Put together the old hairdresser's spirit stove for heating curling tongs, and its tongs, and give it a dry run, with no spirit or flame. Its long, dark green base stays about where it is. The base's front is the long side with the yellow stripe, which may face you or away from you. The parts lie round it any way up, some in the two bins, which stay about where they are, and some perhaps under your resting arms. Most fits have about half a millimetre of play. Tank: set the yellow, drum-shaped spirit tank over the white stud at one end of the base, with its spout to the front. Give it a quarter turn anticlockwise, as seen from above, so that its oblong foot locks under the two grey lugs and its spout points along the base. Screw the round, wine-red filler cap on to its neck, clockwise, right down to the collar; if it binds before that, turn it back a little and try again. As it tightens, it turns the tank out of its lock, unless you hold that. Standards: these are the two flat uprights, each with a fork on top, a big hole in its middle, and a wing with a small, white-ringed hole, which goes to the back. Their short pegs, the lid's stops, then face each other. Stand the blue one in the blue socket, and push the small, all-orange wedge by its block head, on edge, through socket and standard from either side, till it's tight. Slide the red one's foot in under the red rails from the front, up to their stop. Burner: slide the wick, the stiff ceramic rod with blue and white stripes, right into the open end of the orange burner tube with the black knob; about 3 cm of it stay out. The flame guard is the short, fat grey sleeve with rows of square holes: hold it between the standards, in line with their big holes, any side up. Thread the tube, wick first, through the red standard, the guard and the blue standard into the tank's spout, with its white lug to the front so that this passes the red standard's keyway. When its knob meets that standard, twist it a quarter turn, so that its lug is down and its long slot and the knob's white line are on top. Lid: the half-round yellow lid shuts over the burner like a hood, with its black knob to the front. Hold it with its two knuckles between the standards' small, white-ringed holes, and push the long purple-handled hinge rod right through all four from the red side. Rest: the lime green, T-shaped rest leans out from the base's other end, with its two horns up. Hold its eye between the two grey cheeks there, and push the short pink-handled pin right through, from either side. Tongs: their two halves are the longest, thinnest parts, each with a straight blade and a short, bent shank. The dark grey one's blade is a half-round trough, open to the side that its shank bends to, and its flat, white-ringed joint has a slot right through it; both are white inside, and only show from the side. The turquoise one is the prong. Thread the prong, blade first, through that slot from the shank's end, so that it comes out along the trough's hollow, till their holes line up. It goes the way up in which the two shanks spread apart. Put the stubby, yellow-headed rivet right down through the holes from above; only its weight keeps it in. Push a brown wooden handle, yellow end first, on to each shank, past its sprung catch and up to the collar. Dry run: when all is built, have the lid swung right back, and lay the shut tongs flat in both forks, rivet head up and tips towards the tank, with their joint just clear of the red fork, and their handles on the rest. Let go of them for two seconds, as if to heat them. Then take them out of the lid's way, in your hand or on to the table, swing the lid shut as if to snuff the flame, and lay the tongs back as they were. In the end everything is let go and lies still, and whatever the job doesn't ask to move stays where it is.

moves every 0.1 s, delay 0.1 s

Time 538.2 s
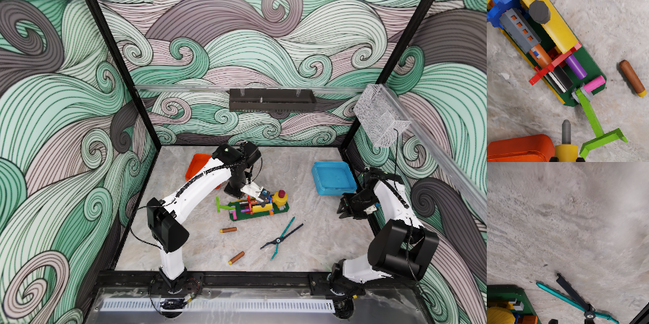C550 R601691340472596501510504401018 L502669350510598514454517413013

L512500481512505515490
L514504482511505515490
L516510485511504515490
L518511486511504515490
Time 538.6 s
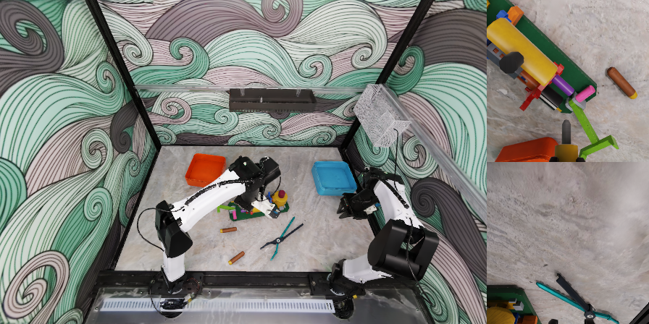C550 R601691340472596501510504401018 L509671340500598519441515420013

L521511487512505513490
L521510489512505512490
L521511490512505512490
L521514491512505512490
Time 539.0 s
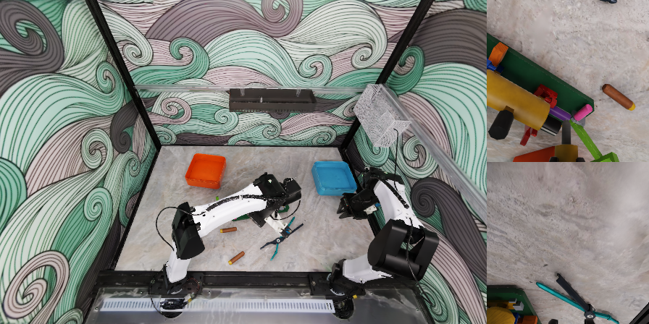C550 R601691340472596501510504401018 L519679332490597523432510428013

L521516492512505511490
L521517493512506511490
L521518495512505510490
L521519497512505509490
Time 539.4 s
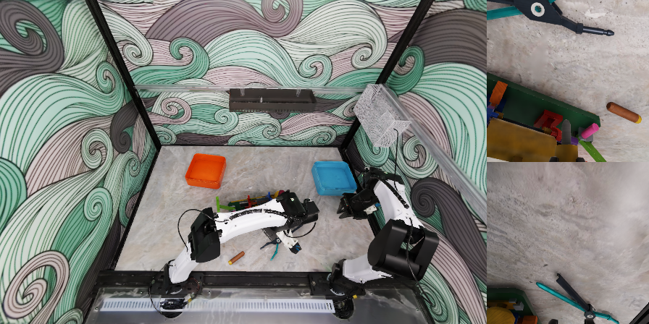C550 R601691340472596501510504401018 L528688325482594528424505435013

L519520498512505508490
L511510503511503506490
L511508505510502504490
L511506507510502503490
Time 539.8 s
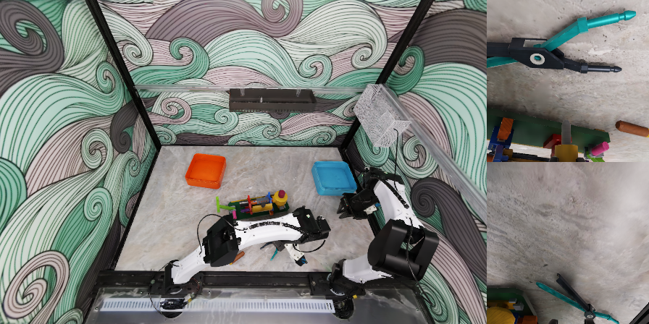C550 R601691340472596501510504401018 L534698321476592532420500440013

L512507507510502503490
L510508506509502503490
L508506506509502502490
L506500507509501501490
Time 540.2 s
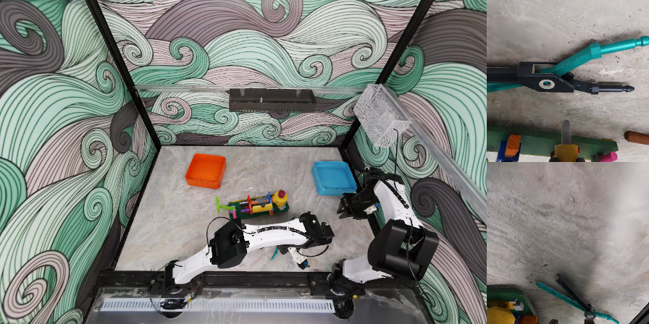C550 R601691340472596501510504401018 L538703321474590534419498442013

L506498508509501501490
L506498508509501501490
L505499508509501501490
L504499508508501502490
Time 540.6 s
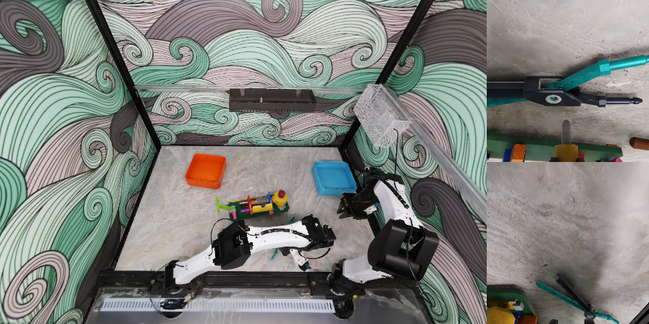C550 R601691340472596501510504401018 L539706320474590535418498443013

L505499508508501501490
L504497508508501501490
L500495508508501501490
L500492508508501500490
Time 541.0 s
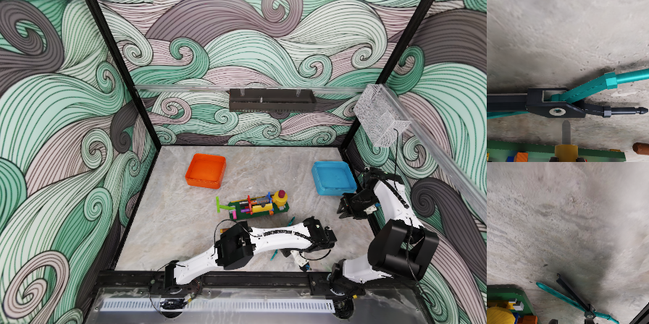C550 R601691340472596501510504401018 L541708320473590535418498443013

L500491508508501500490
L499491508508501501490
L498491508508501501490
L498492507507500501490
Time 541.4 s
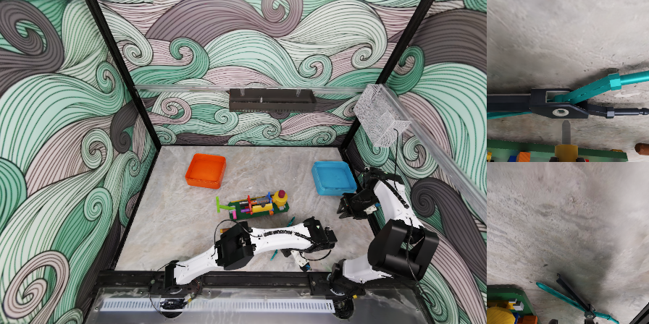C550 R601691340472596501510504401018 L541708321474589537418499443013

L498493506506500501490
L498494504504500501490
L498495502
L499496501
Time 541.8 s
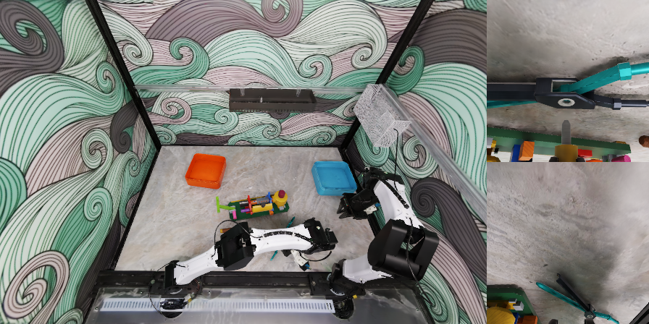C550 R601691340472596501510504401018 L541707322473587542417501444013

L500497500
L501498499
hold
hold
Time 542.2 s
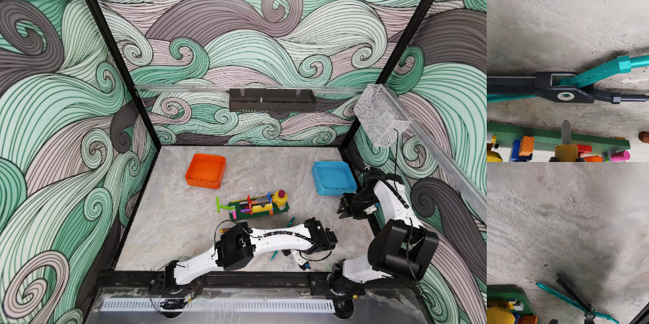C550 R601691340472596501510504401018 L541706322473586542417501444013

hold
L500504501
L499507502
L499507502
L499509503499499500490
L501509504
L501509503
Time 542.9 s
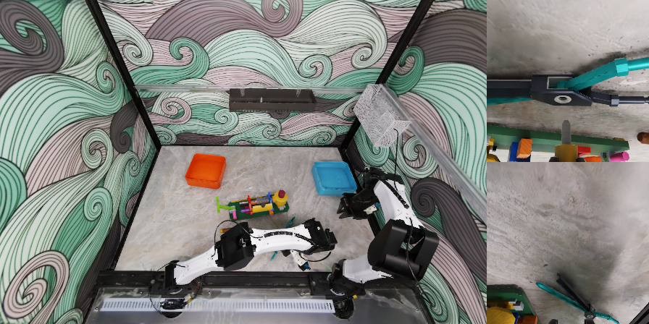C550 R601691340472596501510504401018 L540707322472586542417501444013

L501511503499500500490
L500514504
L499513503
L499512503
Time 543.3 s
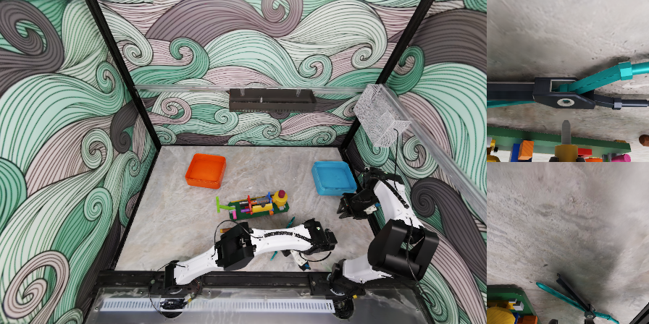C550 R601691340472596501510504401018 L541708322473586542417501444013

L499510503
L500508503
L500508503
L500508503
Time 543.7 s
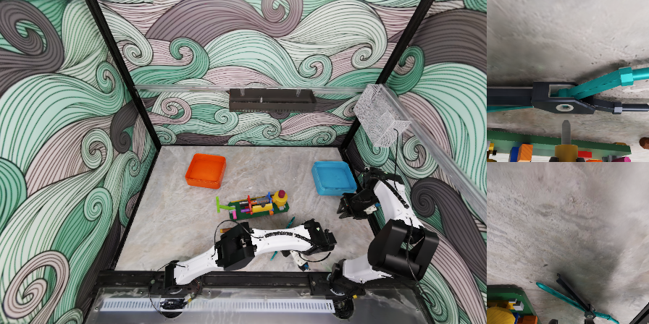C550 R601691340472596501510504401018 L541709322472586542417501444013

L499507503
L499506503
L499504502
L500502501
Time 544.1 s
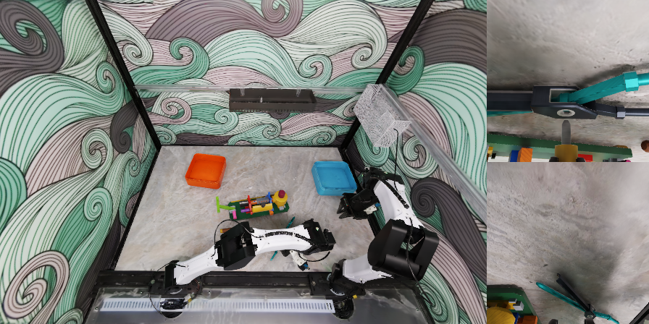C550 R601691340472596501510504401018 L540710323472586542417501444013

L500502499
L500502499
hold
hold
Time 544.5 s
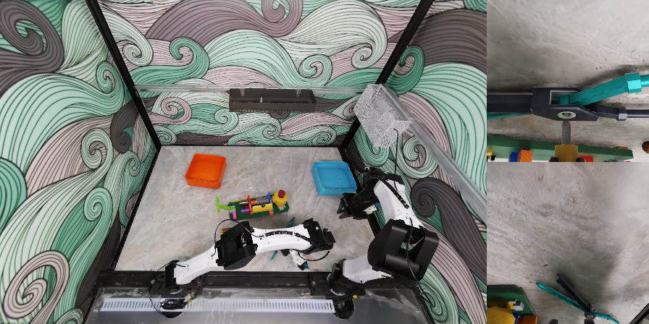C550 R601691340472596501510504401018 L540710323472587542417501444013

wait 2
L500500500500499500509
L500500500500498500500
L500501499
L501500499
L501500499
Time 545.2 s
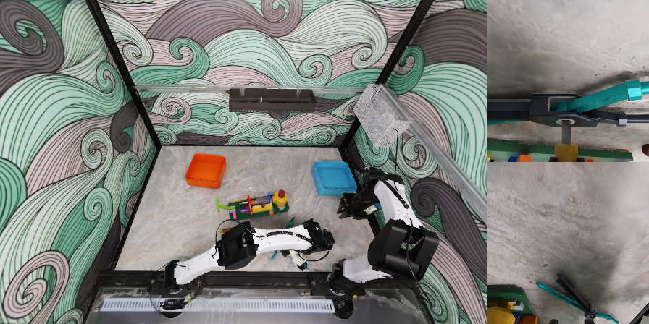C550 R601691340472596501510504401018 L540712323471587541417500444013

L501501500
L501503500
L501506500
L500508500
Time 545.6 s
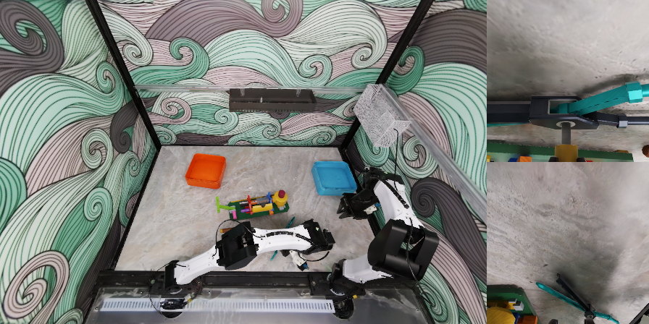C550 R601691340472596501510504401018 L540712323471587541417500444013

L500510500
L501508500
L501507500
L501507500
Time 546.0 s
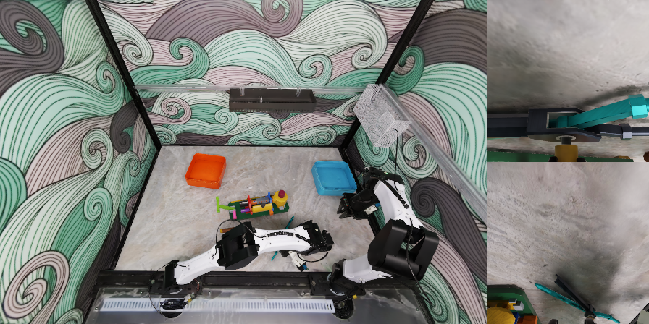C550 R601691340472596501510504401018 L540715323471587541417499444013

L501505500
L501503500500500500500
L500502500
hold
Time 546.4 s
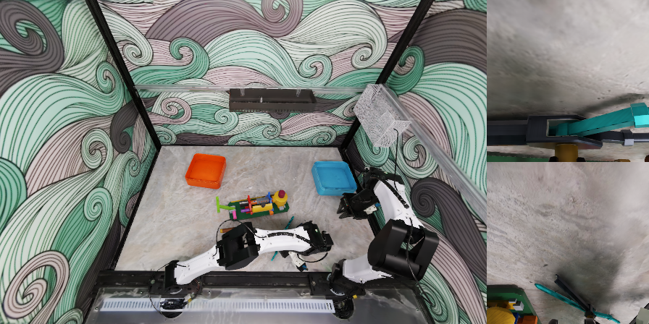C550 R601691340472596501510504401018 L540716323471587541417499444013

L500502500
L500502500
L500502500
hold
L500502500
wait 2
L500500500
hold
L500499500
L500498499
L500497499
L500497499
L500497499500500500514
L500497499500500500514
L500497499500500500508
L500496499
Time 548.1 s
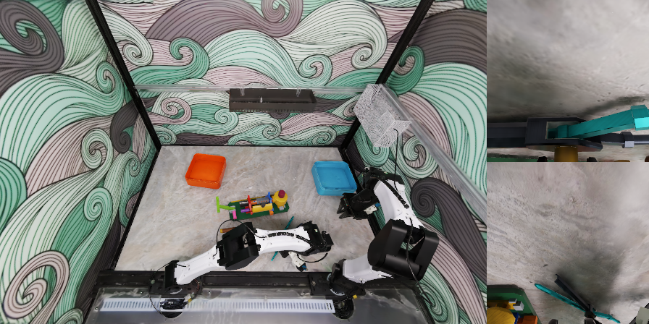C550 R601691340472596501510504401018 L540716323471587541417499444027

L500496499
L500496499
L500496499
L500496499
L500496499
L500496500
L501496500
L501497500
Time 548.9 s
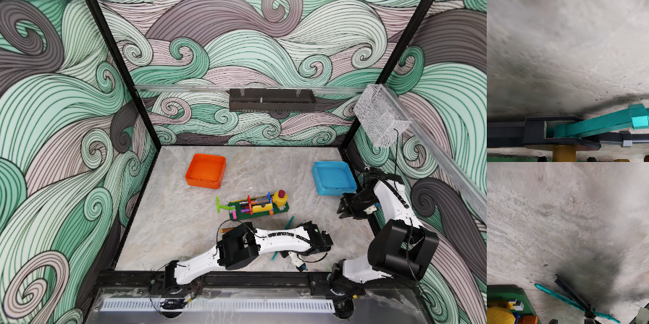C550 R601691340472596501510504401018 L540716323471586541417499444027

L501498500
hold
hold
L502495498
L503492495
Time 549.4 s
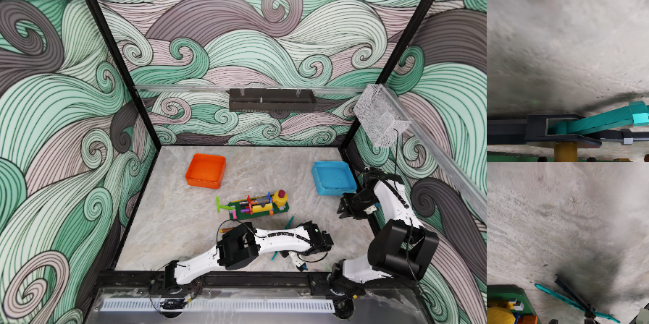C550 R601691340472596501510504401018 L540715323471587541417499444027

L504483492501500497500
L503478489501499495500
L491477493503497492500
L482473499505494488500
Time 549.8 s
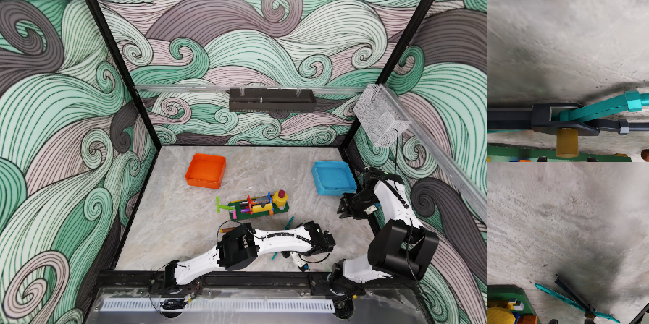C550 R601691340472596501510504401018 L541712322472587541418501443027

L472477511509489485500
L474484521512487481500
L485494523511488484500
L491499530513486483500
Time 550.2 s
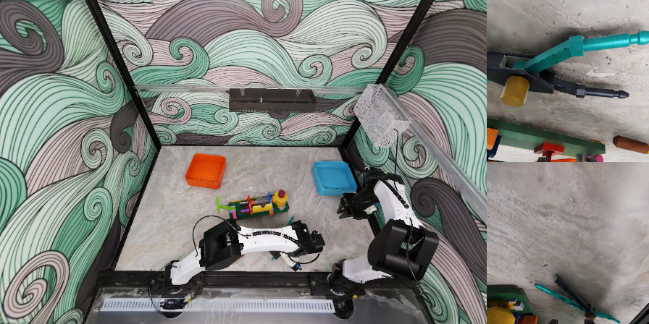C550 R601691340472596501510504401018 L529706321475587543423510436027

L497500533515484482500
L498500535516482481495
L503496537517481480495
L515494538519481479495
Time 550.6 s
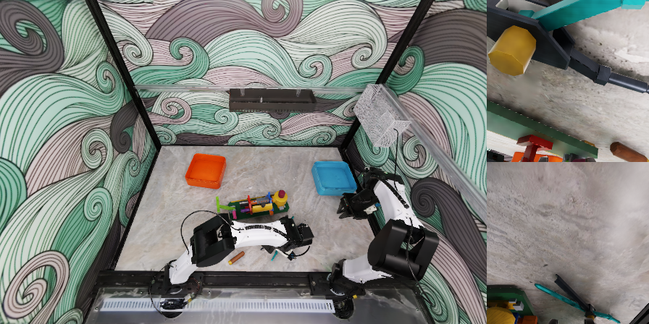C550 R601691340472596501510504401018 L525709329478585548436524427024

L522494537519480479495
L530496534518482481495
L534500533515484484495
L528505527512487488495
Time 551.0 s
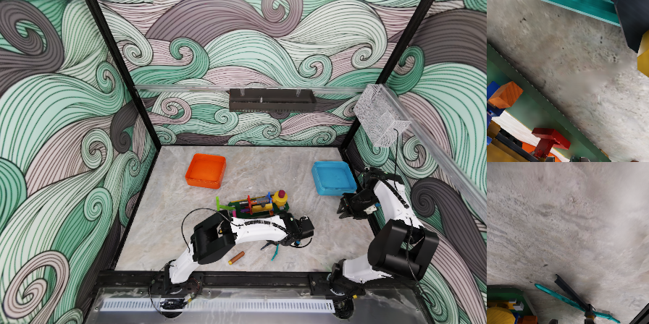C550 R601691340472596501510504401018 L531707337483581556455544422017

L518510524510490492495
L512510523508492495495
L510510522507494496495
L507510521506496496495
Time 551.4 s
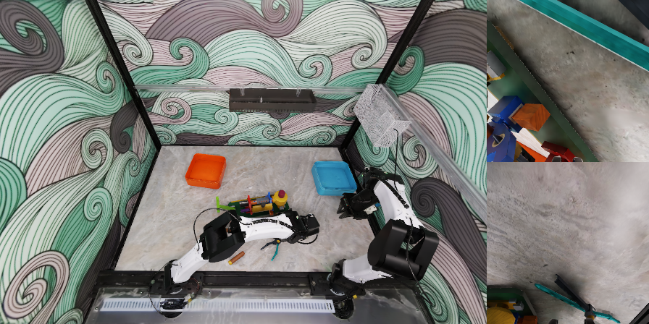C550 R601691340472596501510504401018 L536709342483579559465551421008

L504509518506497497495
L503509516505498498500
L501511516505499499500
L500512514504499499500
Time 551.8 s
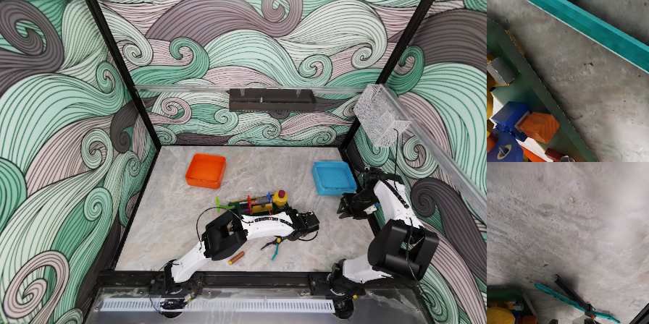C550 R601691340472596501510504401018 L537710344484579560468553421000

L499512514504499500500
L499512514504500500509
L500511513504500500500
L500510511504500501500
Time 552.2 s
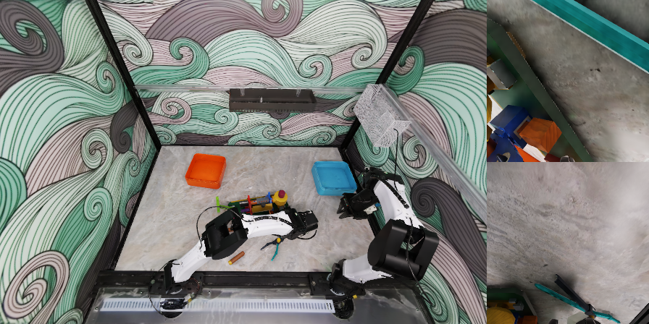C550 R601691340472596501510504401018 L537712346484578560469554421000

L500508510504500501500
L500507509504500501500
L501507509503500501500
L501507509503500501500
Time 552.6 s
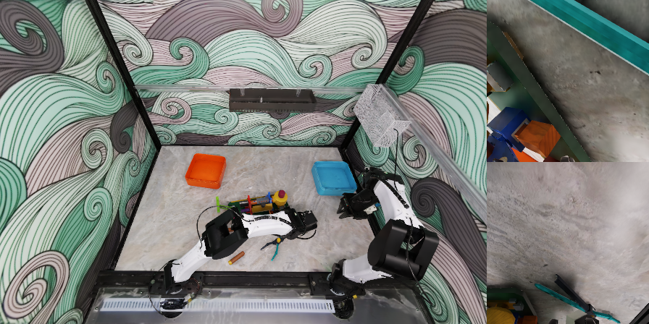C550 R601691340472596501510504401018 L537713346484578560469554422000

L500506508503500501500
L500503506
L500500504
L500499501
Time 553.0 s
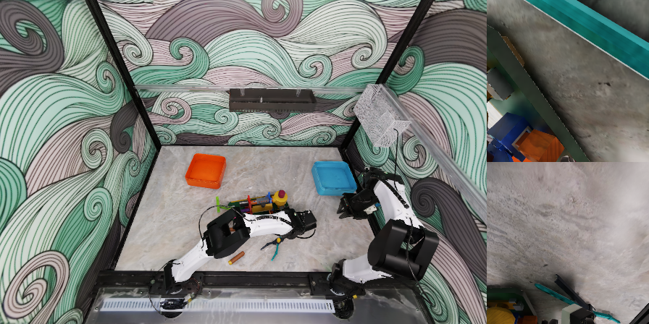C550 R601691340472596501510504401018 L537714348483577562469556423000

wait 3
L501498500500500499500
L504496501
L505495502500500498500
L505496503
L504496504
L505497506
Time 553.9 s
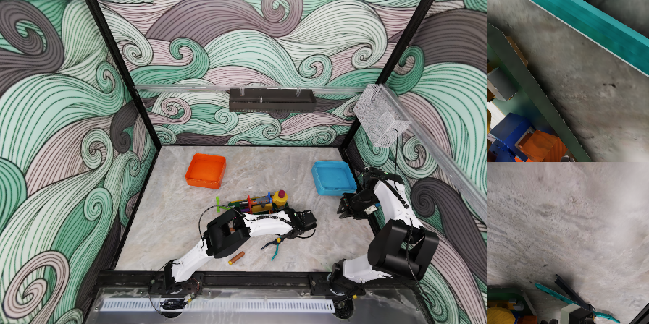C550 R601691340472596501510504401018 L537714349483576563469556423000

L505499507
L506499507
L506500507
L506500507
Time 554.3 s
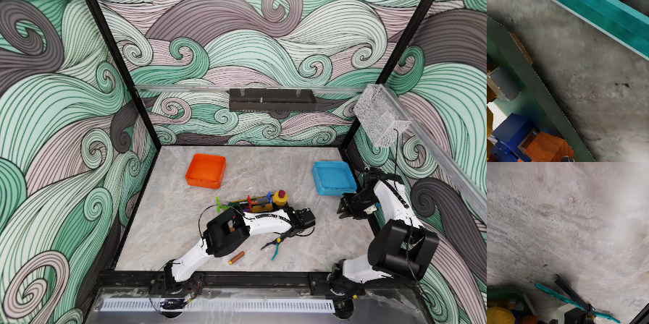C550 R601691340472596501510504401018 L537715351483576563469556423000

L506499507
L506498506
L506498507
L504500505
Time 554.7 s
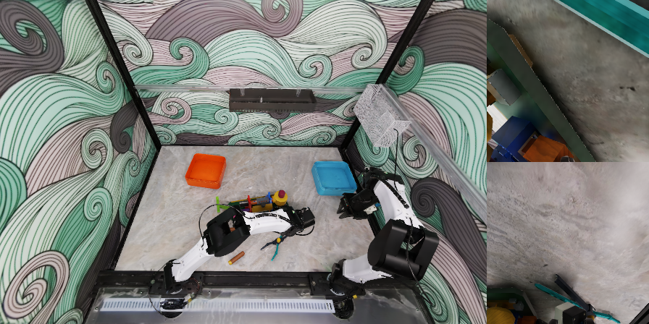C550 R601691340472596501510504401018 L537715351483576563468556423000

L502502504500499499500
L500503503
L500503503
L500502503
L500502503
L500502503
L500502503
L500502503
L500502503
L500502503
L500502503
L500501503
L500500503
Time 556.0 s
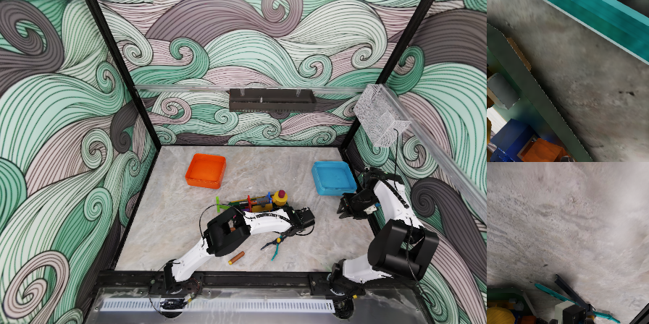C550 R601691340472596501510504401018 L537716351483576562468556423000

L500500503
L500500502
L500499502
L500499502
L500499502
L500498499
L501497495500501500500
L503491487
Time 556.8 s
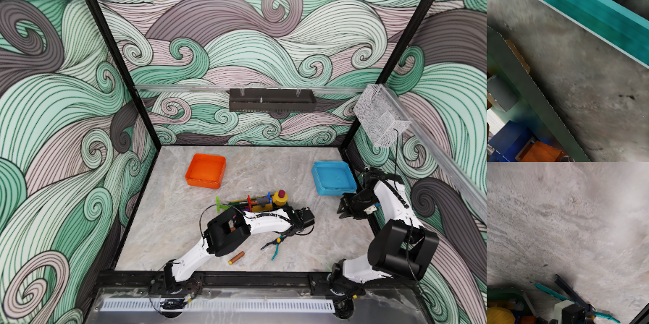C550 R601691340472596501510504401018 L537716351483577562469556423000

L504484479
L507476472498500499540
L510469465497499498540
L512469469497495494540
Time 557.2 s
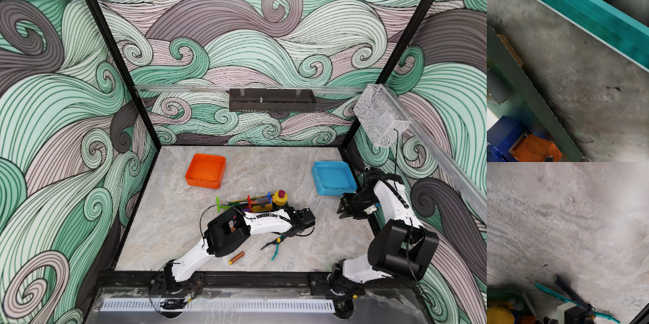C550 R601691340472596501510504401018 L537715349482578560471554421029

L509476473495490491522
L504488473491487490513
L504496471487486488500
L505501471486485487500
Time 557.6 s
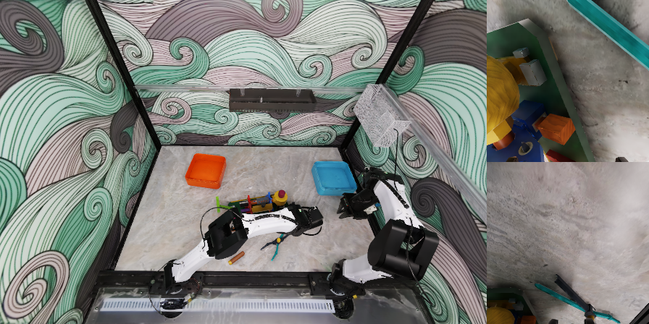C550 R601691340472596501510504401018 L541707346486580558487557419061

L506503472485485487500
L507503473485484486500
L508502472485484485500
L509501471485484485500
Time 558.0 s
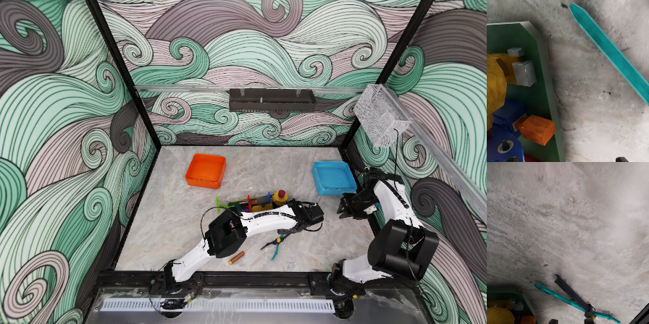C550 R601691340472596501510504401018 L543707344489587548510549414061

L511499471485484484500
L512497472485484483500
L513495472485484482500
L514492473486484482500
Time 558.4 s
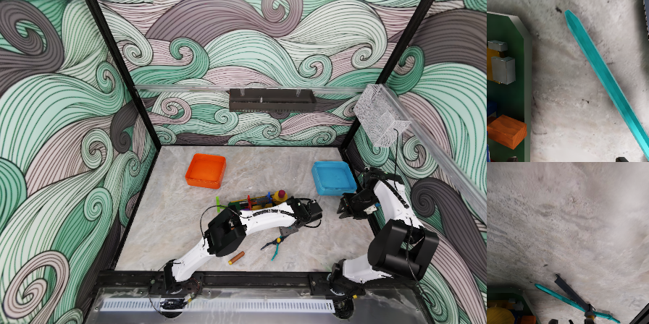C550 R601691340472596501510504401018 L544710341493593537532538413061

L514490472486485481500
L514488471487485481500
L515484472487485480500
L515480475490490482500
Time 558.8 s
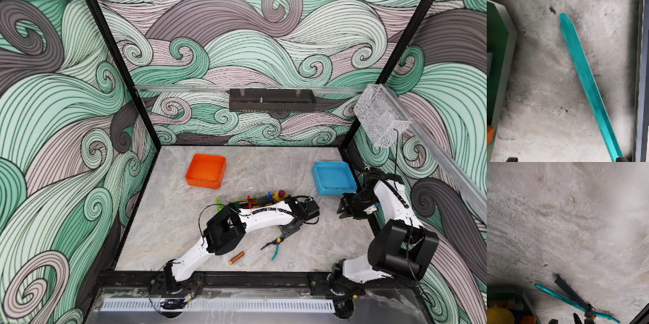C550 R601691340472596501510504401018 L546713339499596527552524418061

L516478476491490482500
L515479475491490482500
L515480476491492484500
L514480477492494486500
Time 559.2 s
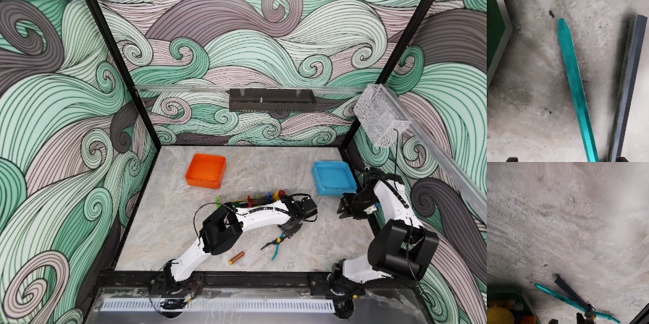C550 R601691340472596501510504401018 L547713337508597522566511426061

L513479480494498489500
L510479480496501491500
L508479481497503493500
L506479481497504494500
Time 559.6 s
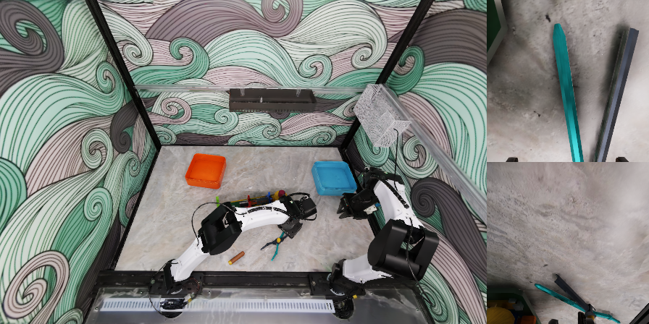C550 R601691340472596501510504401018 L549713336512597520572505430061

L506479481497504494500
L506481483498504495500
L505488488498503497500
L503497490
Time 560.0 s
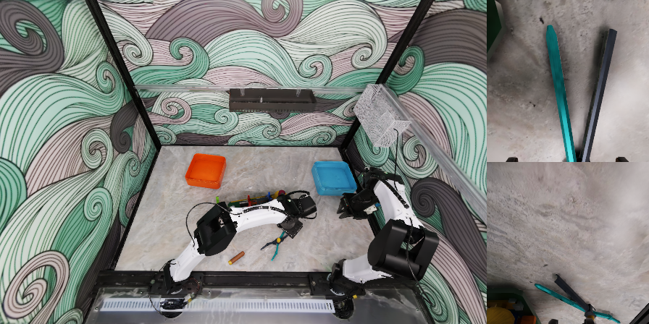C550 R601691340472596501510504401018 L550707334518597518571500430061

L501504494
L499504497
L498504500
L498504500
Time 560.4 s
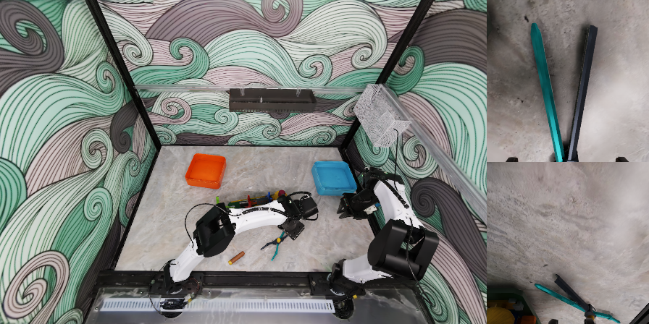C550 R601691340472596501510504401018 L551707332519597517570498429061

L498504501
L499503501
L500503501
L500503501
L500503501
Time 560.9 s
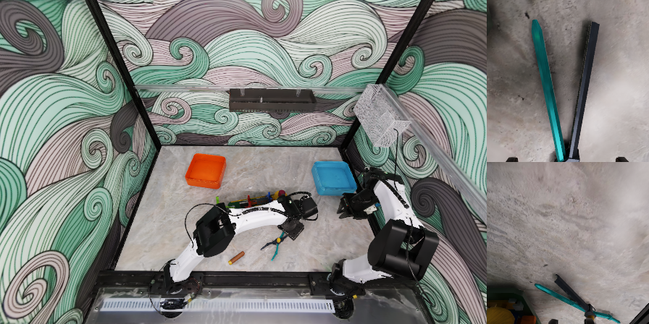C550 R601691340472596501510504401018 L550707332519597516570499429061

L500503501
L501502501
L500503501
L501502501
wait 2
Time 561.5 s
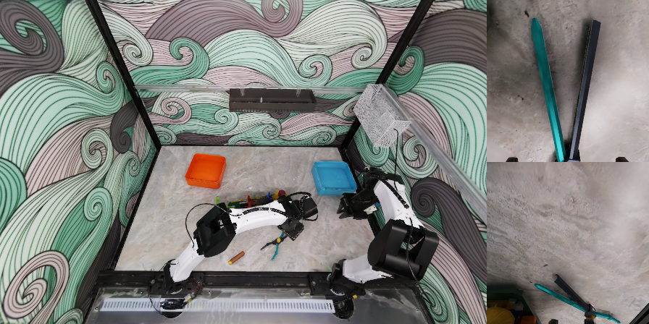C550 R601691340472596501510504401018 L550707332518597516570499429061

hold
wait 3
L498504503502500502500
L496507506503501503500
L498513507503501503500
